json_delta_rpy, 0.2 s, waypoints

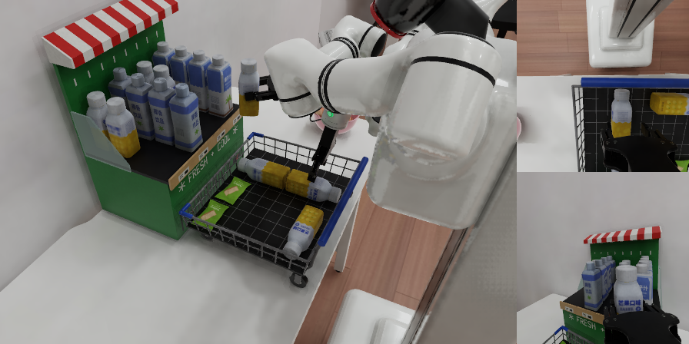R 398 -121 292, 87 46 -17, 46 -89 0, 46. L 208 -91 149, 17 0 -99, 2 100 0, 61. Camera 6 646 783, 33 -68 -65, -90 -44 0

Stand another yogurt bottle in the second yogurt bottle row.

{"right": {"position": {"x": 0.0, "y": 0.0, "z": -0.1}, "rotation": {"roll": 0.0, "pitch": -0.1, "yaw": 0.1}, "grip": 0.04}, "left": {"position": {"x": 3.1, "y": 0.0, "z": -14.7}, "rotation": {"roll": 0.0, "pitch": 0.9, "yaw": -0.2}, "grip": 1.00}}
